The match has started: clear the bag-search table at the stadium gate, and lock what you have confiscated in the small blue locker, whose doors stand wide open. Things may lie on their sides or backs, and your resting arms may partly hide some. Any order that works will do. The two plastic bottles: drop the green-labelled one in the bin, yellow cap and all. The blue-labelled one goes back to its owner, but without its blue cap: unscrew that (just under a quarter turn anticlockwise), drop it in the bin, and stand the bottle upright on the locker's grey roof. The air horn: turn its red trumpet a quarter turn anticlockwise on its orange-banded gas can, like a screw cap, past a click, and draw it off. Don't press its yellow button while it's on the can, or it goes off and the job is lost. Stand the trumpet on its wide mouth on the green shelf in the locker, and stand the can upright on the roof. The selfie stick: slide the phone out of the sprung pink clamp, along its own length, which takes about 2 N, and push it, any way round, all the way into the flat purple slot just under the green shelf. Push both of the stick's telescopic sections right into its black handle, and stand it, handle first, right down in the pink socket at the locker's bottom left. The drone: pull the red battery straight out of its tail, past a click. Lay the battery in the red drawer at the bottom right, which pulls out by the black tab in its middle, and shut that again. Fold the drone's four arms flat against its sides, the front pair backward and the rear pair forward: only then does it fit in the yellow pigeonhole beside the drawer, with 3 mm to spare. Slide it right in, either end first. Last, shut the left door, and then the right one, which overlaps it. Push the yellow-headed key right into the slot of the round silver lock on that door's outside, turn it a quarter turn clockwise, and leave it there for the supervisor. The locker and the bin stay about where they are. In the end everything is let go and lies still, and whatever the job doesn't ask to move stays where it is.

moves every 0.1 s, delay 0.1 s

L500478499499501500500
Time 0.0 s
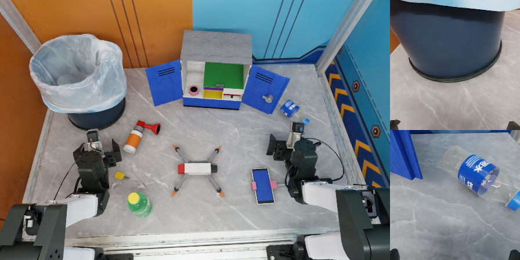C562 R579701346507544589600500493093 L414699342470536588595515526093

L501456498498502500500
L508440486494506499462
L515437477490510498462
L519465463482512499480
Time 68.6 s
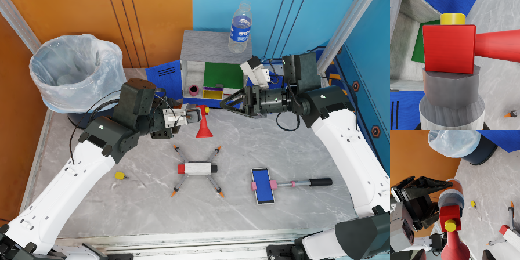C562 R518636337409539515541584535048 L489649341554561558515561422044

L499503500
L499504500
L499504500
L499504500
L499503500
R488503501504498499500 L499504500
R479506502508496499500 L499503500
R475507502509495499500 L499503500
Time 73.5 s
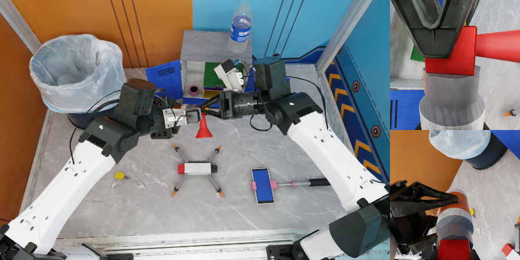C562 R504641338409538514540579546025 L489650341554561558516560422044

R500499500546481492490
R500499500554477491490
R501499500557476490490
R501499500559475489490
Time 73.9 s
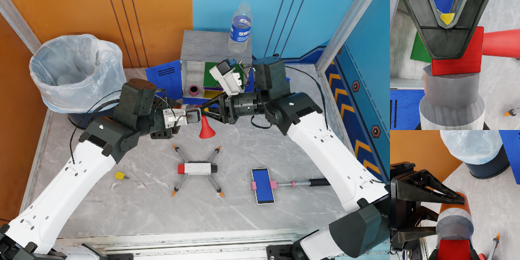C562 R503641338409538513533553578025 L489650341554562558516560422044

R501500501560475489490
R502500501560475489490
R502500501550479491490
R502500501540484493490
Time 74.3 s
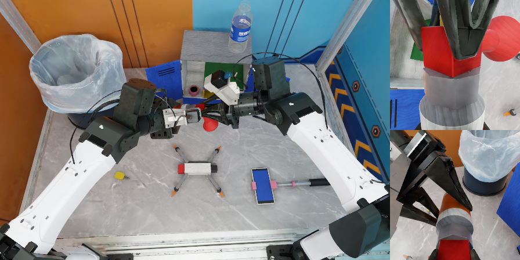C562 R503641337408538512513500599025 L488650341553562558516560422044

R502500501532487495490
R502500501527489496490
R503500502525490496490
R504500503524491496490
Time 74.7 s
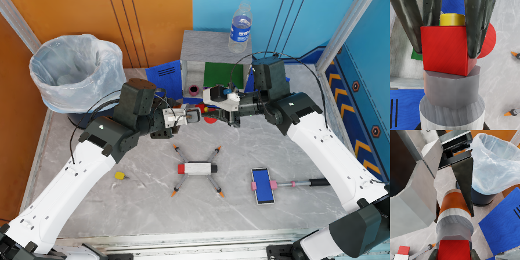C562 R503641337408539511499469595025 L488650342553561558516560422044

R504500503523491496490
R503500502523491497490
R503500502523491497490
R503500502524491496490
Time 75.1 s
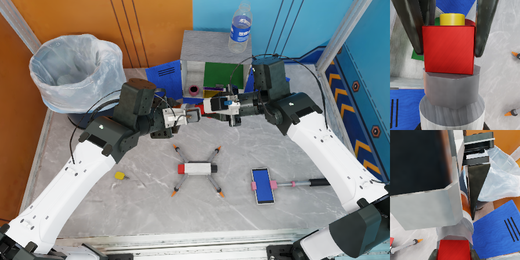C562 R503640337408539511491453588025 L488650342553561558516561422044

R500500500500500500490
R500500500500500500490 L500501498
L500501498
L500501498
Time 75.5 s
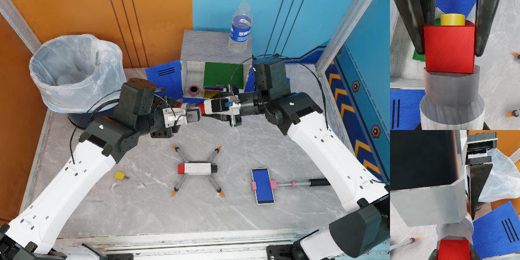C562 R503640337408539511490450586025 L489650342553561559516561422044

R501500501496502501508 L500501498499501500508
R501500501492504501500 L500501498
R502499501492504502500 L496503500499499501500
R502498502494503501500 L492505502499497502500
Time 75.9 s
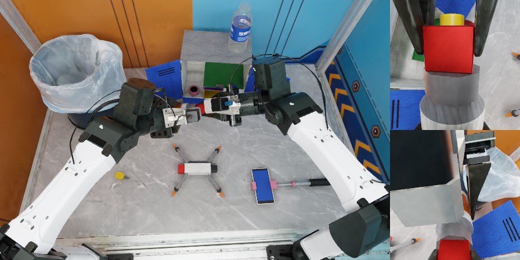C562 R503640337408539511491452587026 L489650342554561558516561422044

R504497501497503501500 L491506503499497503500
R507495501 L491507502498497503500
R509494501 L492507501498497503500
R510493499 L493507501498497503500
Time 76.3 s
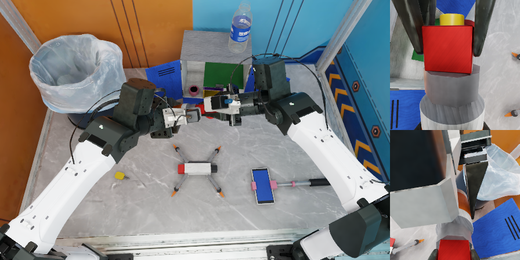C562 R503641337408539511492455589026 L489650342554561558516560422044

R513492499 L495505501499498502500
R515490499 L498503500
R515490499 L499503500500499501500
R516489499 L499501501
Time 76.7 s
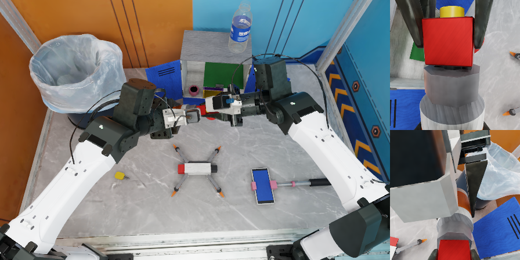C562 R504641337408539510491457590026 L488650341554562557515560421044

R518489498501502500500 L500499501501499500500
R519489498 L500498501501500500500
R517489499 L500498502
R514490500502503499500 L499498503
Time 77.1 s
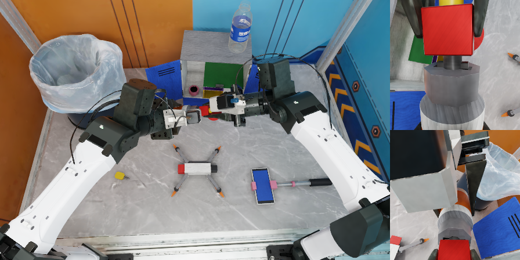C562 R506640336408538508491458590026 L489650341555562556515559421044

R512490501502503499500 L498498504
R508488498 L497498504502498501500
R505486497 L497498505502497501500
R505486497 L496498505502497501500
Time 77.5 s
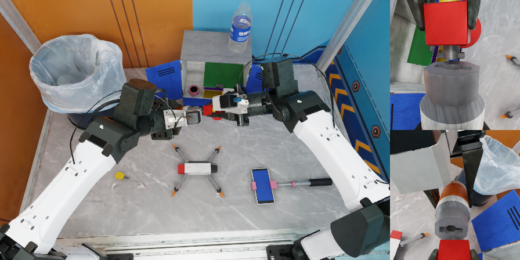C562 R508641337409540510492459591026 L490650340556562555514559420044

R504487497 L496498505502497501500
R503491496 L496498505502497501500
R502493497 L497499505502497501500
R501495498 L498498504
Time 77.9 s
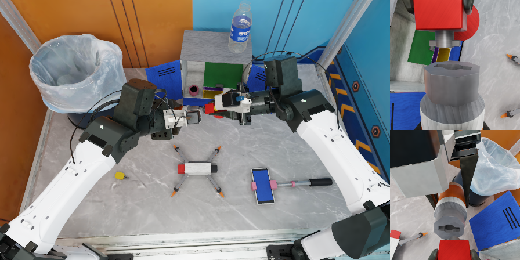C562 R509639337409539511493457590026 L489650341555562556515559421044

L499498503
L500498502
L501498501
L501498501
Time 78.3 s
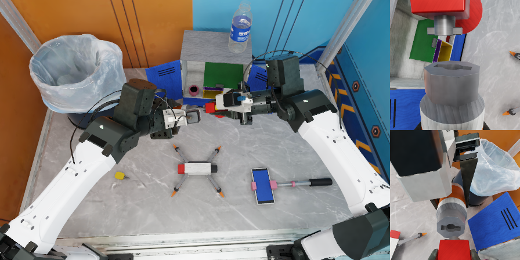C562 R510638337409539512493456590026 L488650341553562558515560421044

L501498500
hold
hold
hold
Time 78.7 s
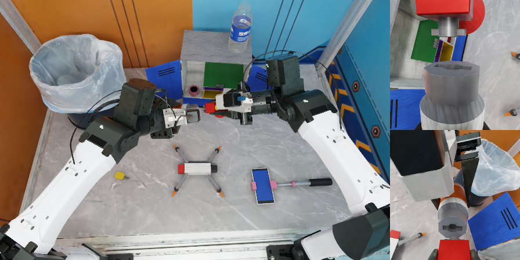C562 R510638337409539512493456590026 L489650342553561558516560422044

hold
R511499501500505502490 L504493507502496494490
R523498502500510504490 L507487515504492487490
R526502506500517508490 L510482522505488482490
R522504510501521510490 L511482524506486480490
R515507516501523511490 L512479525506485479490
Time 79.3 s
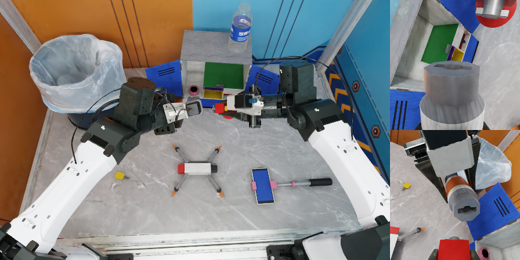C562 R517638336409535521504457590026 L490646346555553564528561426044

R514506524502526512490 L512479527506484479490
R515505528503528512490 L511479529506483478490
R516504529503530513490 L511482531506483478490
R517501529504530513490 L511486531505483479490
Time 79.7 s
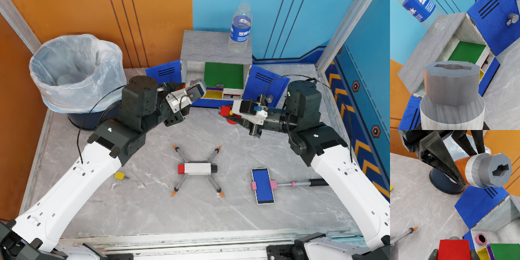C562 R520644337412528539526460588026 L494638352555536576550558436044

R517499528505531514490 L510486531505483479490
R517498526505531514490 L509484531506482478490
R517498525506531515490 L508479531507482477490
R518497525506531515490 L507475531508482477490
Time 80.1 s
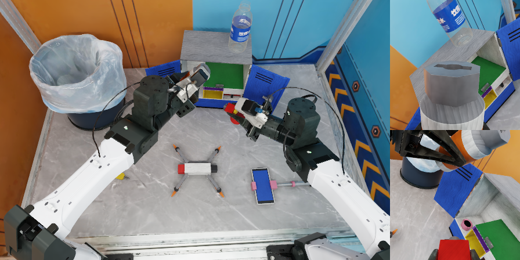C562 R524649342423521560551464578026 L498635360548523585569549447044

R520496524507532515490 L507470530509482476490
R522496523507532515490 L506465531510481476490
R524496523507532516490 L505463530511481475490
R525498523507533516490 L503466531510481475490
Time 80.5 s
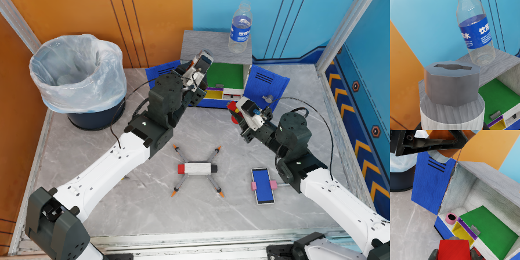C562 R527652346438514577572469563026 L502631369537509592585536462044

R525502523506533516490 L502471531509481476490
R526505522505533516490 L501476532509482476490
R528505520505533516490 L500480531508482477490
R529504518506534516490 L499485533508482477490
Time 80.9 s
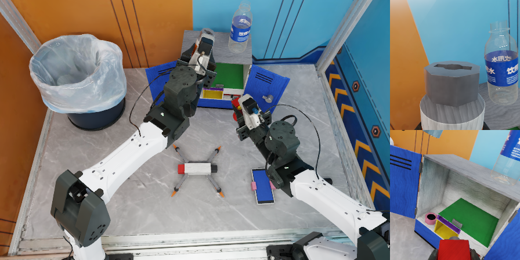C562 R531656352459508591588477542026 L504624379522494597596519480044

R529504516506534516490 L499489534507483478490
R528504514506531516490 L498497538505487484490
R527503511506529515490 L496506541503492491490
R525499510507526514490 L495512542501495497490
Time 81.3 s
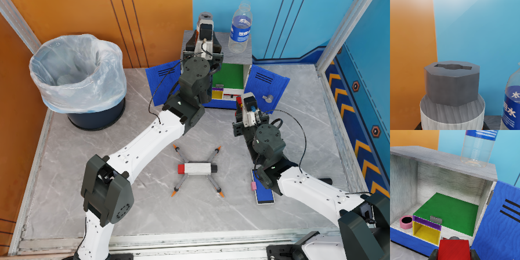C562 R535661356483506598597485518026 L506621389506484599600500494044

R519493506507520512490 L494513532499497500490
R517492507508519512490 L494521526498498502490
R515491506508519512490 L499527518497500503490
R514495507507519511490 L503528516498501503490
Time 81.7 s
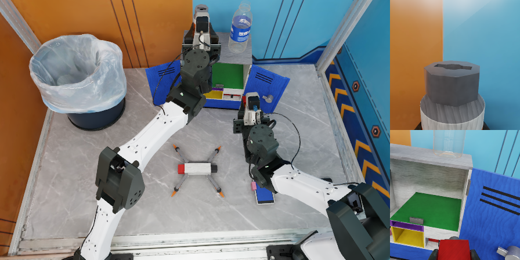C562 R539663358499505600600491501026 L503623398500482598600496499044

R513498505506518510490 L505527514498501503490
R512496503506514509490 L504519511
R509495501506510507490 L502514508
R506494500505508506490 L500509507
